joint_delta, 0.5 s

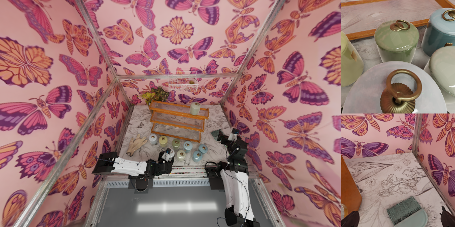R joints -14 16 25 -24 -1 0, 225 -354 226, 94 -20 -26, -21 -98 0, 94. L joints -90 56 15 -8 -46 -40, 119 87 76, 72 -44 -53, -53 -85 -2, 75. Camera -114 70 893, 63 0 -77, -1 -100 -1

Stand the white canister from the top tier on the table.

L483546454581467466483
